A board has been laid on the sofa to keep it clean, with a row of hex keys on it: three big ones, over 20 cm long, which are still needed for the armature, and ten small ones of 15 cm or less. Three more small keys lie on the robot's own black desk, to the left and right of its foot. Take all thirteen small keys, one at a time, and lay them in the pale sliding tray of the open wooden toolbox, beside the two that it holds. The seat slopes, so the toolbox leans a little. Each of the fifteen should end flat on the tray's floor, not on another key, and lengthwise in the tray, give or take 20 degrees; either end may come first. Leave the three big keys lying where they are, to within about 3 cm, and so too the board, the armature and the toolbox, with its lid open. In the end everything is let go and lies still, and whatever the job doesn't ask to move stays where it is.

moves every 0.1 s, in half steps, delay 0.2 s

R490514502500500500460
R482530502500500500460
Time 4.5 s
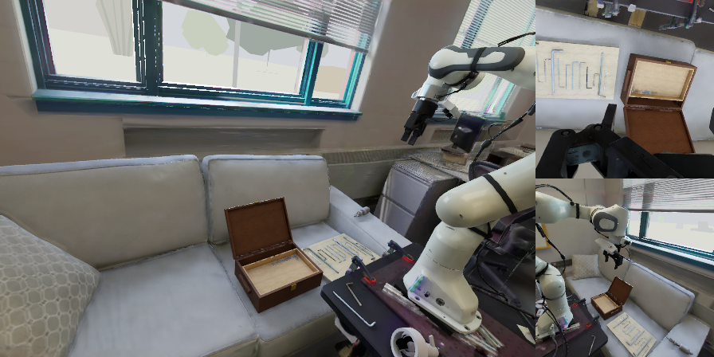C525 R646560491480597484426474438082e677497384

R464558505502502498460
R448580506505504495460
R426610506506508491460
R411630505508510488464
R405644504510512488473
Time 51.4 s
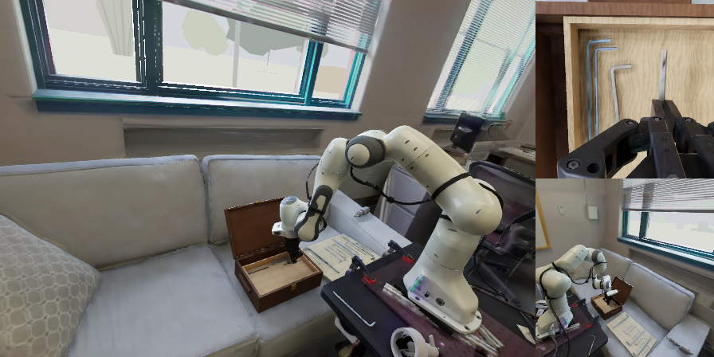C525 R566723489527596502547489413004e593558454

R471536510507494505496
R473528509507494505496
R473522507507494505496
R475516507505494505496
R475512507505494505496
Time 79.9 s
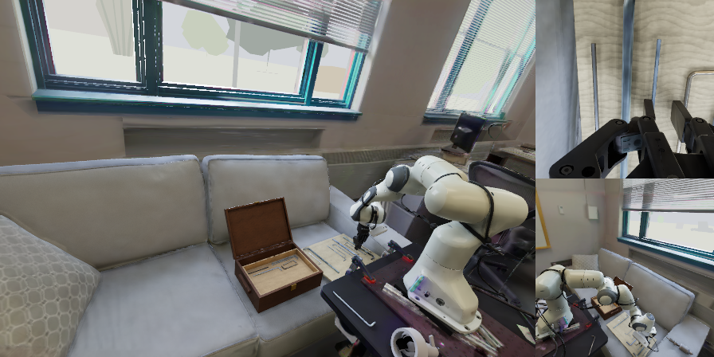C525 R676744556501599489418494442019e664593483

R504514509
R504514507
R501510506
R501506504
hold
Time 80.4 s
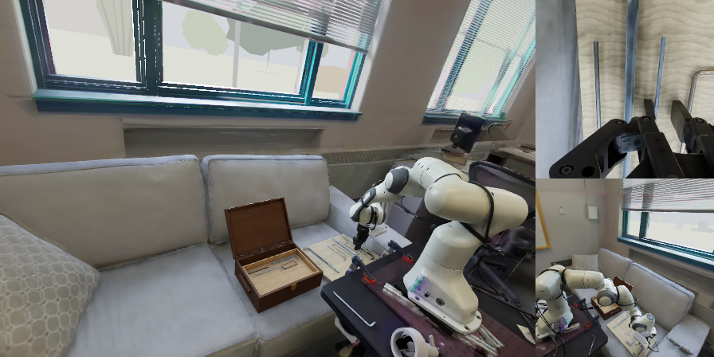C525 R676745557501599490419495442019e664595483

hold
hold
hold
hold
hold
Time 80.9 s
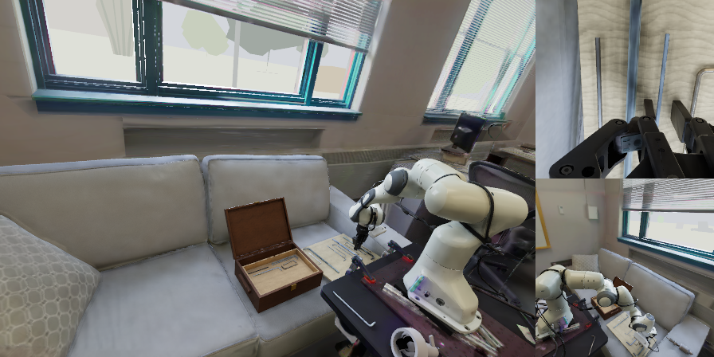C525 R676746558502600490419496442019e663597482

hold
R502498498500500500481
R502498498500500500481
R500498498500500500483
R500498498500502500492
hold
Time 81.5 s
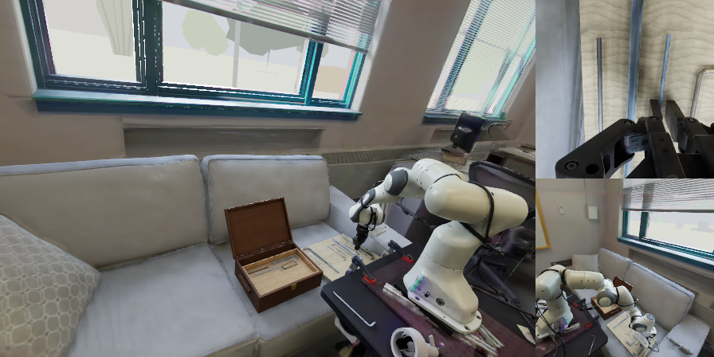C525 R676746558502600490419496441006e663597482

hold
hold
hold
hold
hold
hold
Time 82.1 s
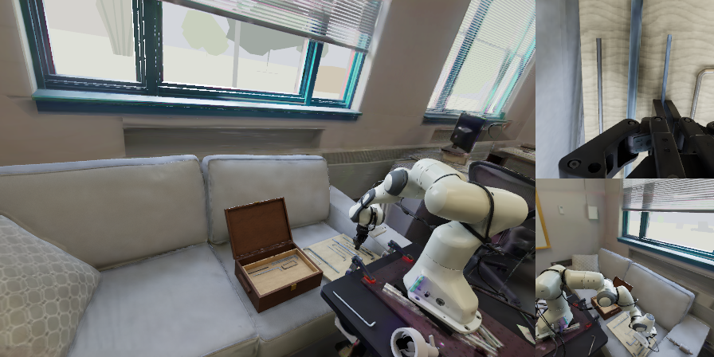C525 R676746558502599490419496441003e663597482

R500480500
R500460502
R490426500500498502498
R481396498
R439382471500486502498
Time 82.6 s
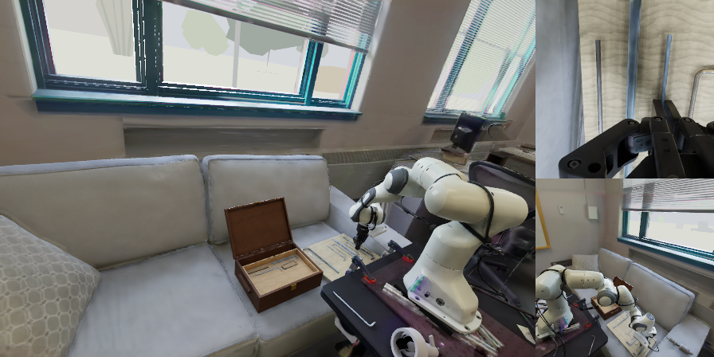C525 R676744558502599490419496442003e663593483

R397376443498476502498
R360390411498466502498
R341406389498458500498
R339422377498452500498
R345434376498450500498
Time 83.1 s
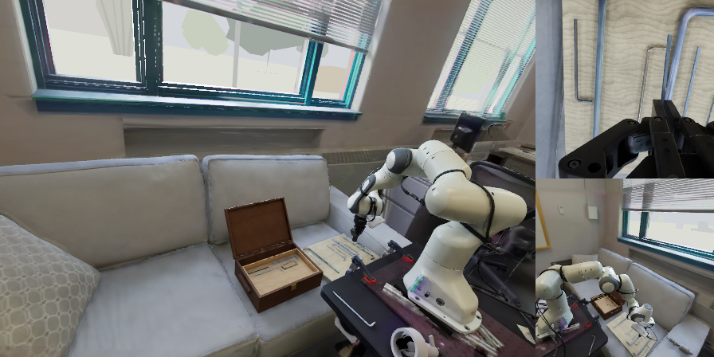C525 R663727553502600491424496435003e657573486

R350442381498446502498
R354446388500444502498
R353452396501440504498
R352454401501438504498
R349458407503438504498
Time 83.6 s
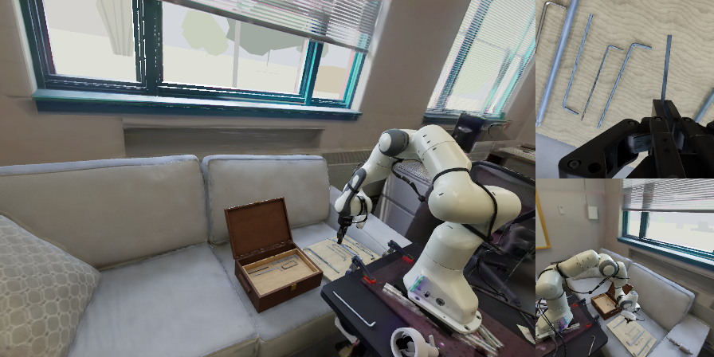C525 R632719531505599490448494415003e640556483

R348462412503436504498
R345466416503436504498
R343470419503436504498
R340474424503436504498
R339478428503438504498
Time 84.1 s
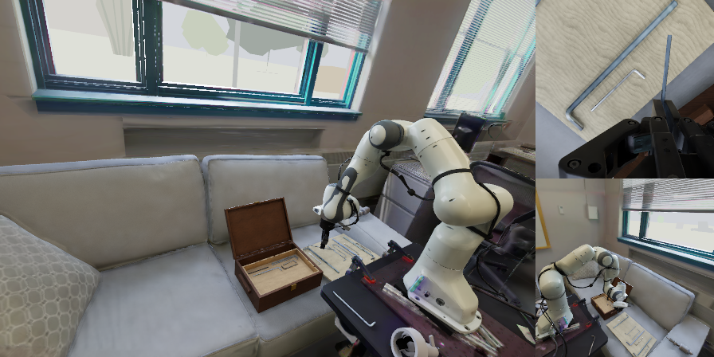C525 R602714511507599491482492402003e623548475

R337482430503440504498
R338486432502442502498
R335492437502444502498
R331498440502446500498
R328512442500452500498
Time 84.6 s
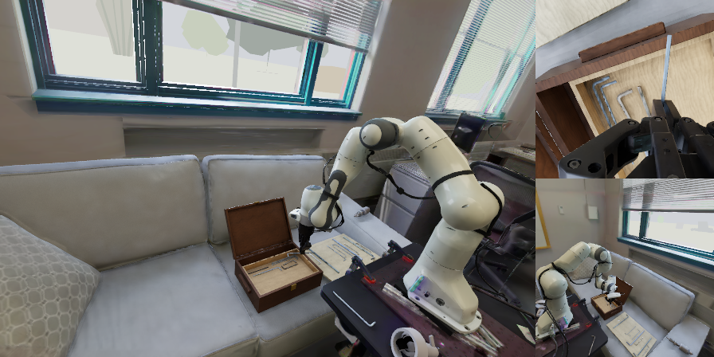C525 R575712495507600493515492401003e609546465

R328530442500454500498
R348560453500464500498
R370584462502470502498
R413600485502480502498
R447608500502488502498
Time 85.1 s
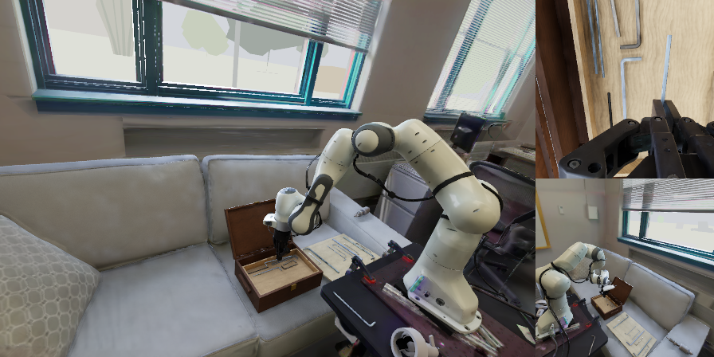C525 R543712477508600495543492410003e596551454

R468598512500492500498
R473586520502494500498
R469566520502494502498
R469552516502494502498
R471538516502494502498
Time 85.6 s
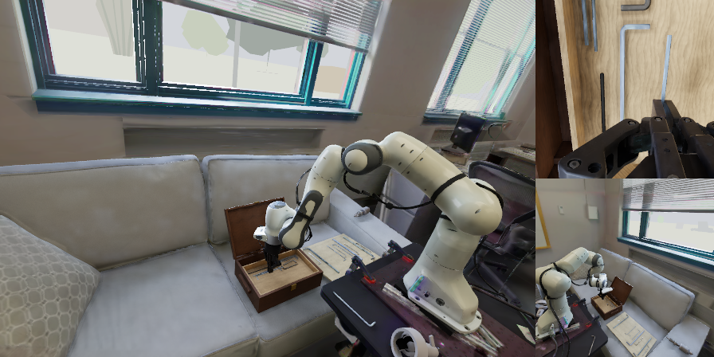C525 R537725473509599495547491412003e591565452

R472530514502494502498
R476524513502494500498
R478520512502494500498
R480516510502494500498
R482514510502494500498
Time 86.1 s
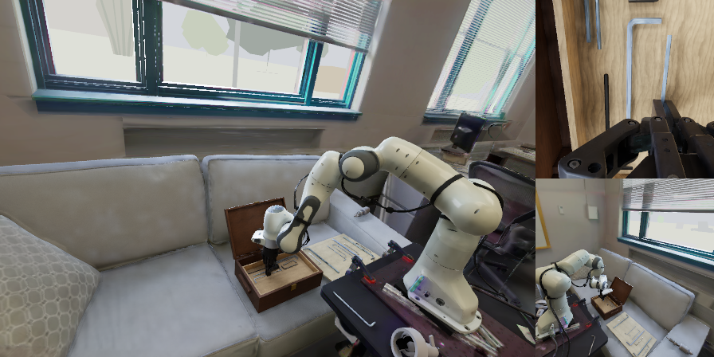C525 R536731474508600495547492412003e590571452

R484514509502494500498
R484512511502494500498
R484510511502494500498
R488508511
R491504508
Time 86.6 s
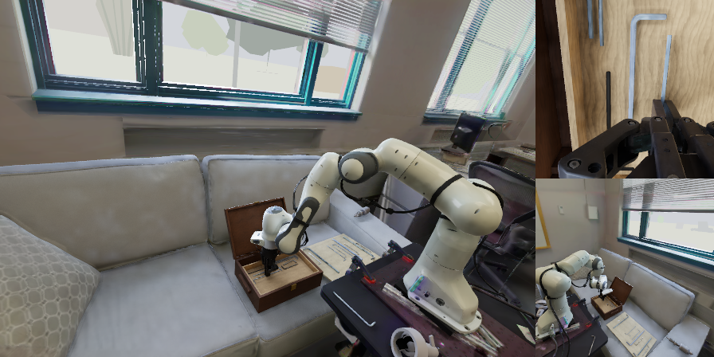C525 R535732474508600495548492413003e590573452

R497502505
hold
hold
hold
R502496498
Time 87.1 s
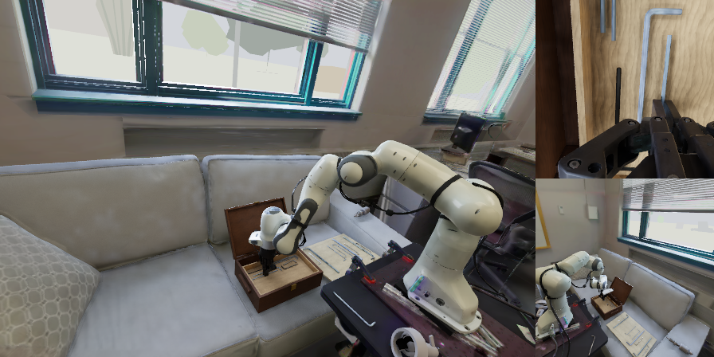C525 R533734475509600497550493413003e589575451

R502496498
R502496498
R502496498
R502496498
R502496498
R502496498
R502496498
R502496498
R502496498
R502496498
R502496498
R502496498
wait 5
